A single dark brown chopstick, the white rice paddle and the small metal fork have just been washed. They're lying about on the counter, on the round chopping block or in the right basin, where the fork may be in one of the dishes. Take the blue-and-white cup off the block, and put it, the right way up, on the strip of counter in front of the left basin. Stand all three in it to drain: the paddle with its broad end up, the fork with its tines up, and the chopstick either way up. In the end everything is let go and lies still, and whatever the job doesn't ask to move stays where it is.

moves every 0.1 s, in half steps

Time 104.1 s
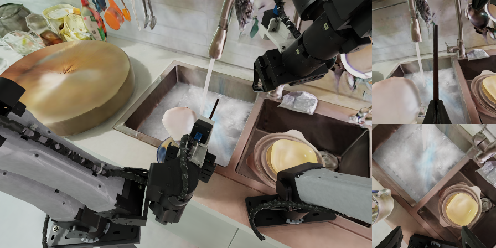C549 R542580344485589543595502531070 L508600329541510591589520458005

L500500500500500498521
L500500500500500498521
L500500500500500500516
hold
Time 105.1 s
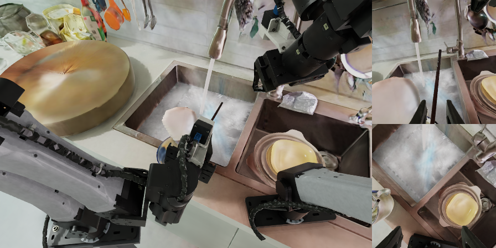C549 R542580344485589543595501531070 L508600328541510591588519458025

L479456461500514500508
L471448462500514504508
L468452470503514510513
L472458474503514516509
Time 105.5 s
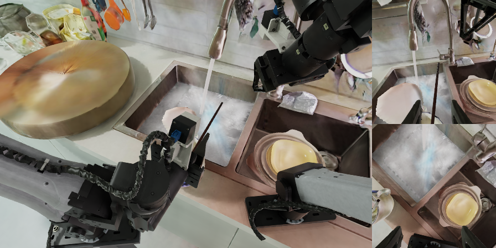C549 R542580344485589543595501531070 L504589321551507586585512448039

L478464479503512516510
L483468483503510516506
L487480489503506516505
L491488493503504514500
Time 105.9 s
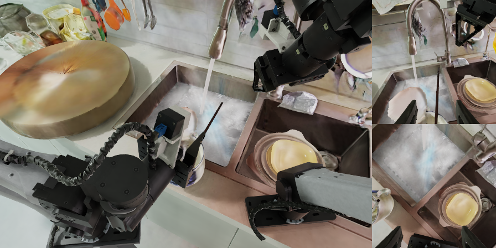C549 R542580344485589543595501531070 L501583318556508583581515444048

L496492496503502510500
L498492500
L500490500
L500488500
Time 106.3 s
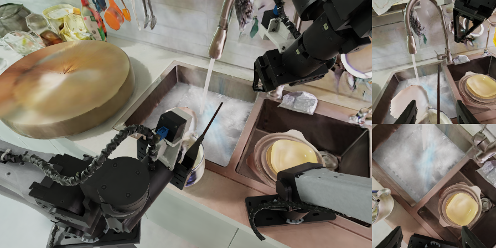C549 R542580344485589543595501531070 L500584318556509582580519443048

L500486500
L500486500
L500486500
L500486500
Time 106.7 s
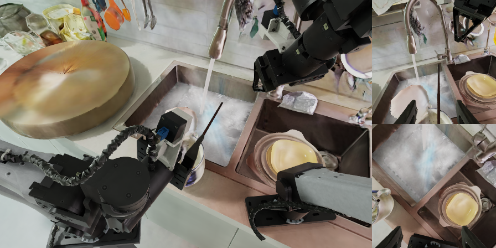C549 R542580344485589543595501531070 L500584318556509582580519443048

L500484500
L500486500
L500488500
L500490500
L500490500
L500490500
L500490500
L500490500
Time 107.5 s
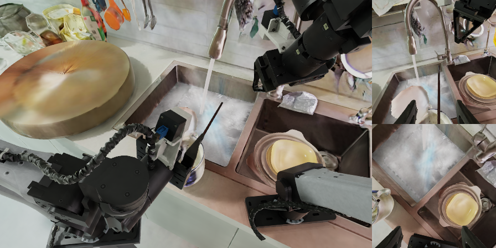C549 R542580344485589543595501531070 L500583318556509582580518443048

L500490500
L502494500
hold
hold
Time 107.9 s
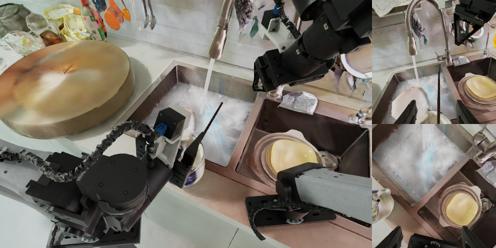C549 R542580344485589543595501531070 L500582318556509582580518443048

hold
hold
hold
hold
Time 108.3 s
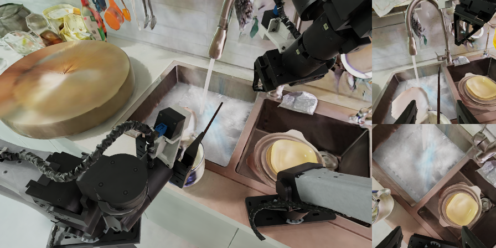C549 R542580344485589543595501531070 L500582318556509582580518443048

hold
hold
hold
hold
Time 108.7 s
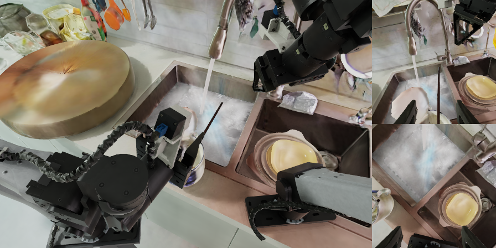C549 R542580344485589543595501531070 L501582318556509582580518443048

hold
hold
hold
hold
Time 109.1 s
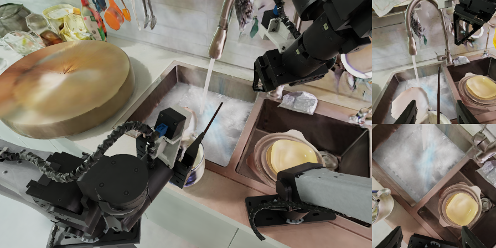C549 R542580344485589543595501531070 L501582318556509582580518443048

done
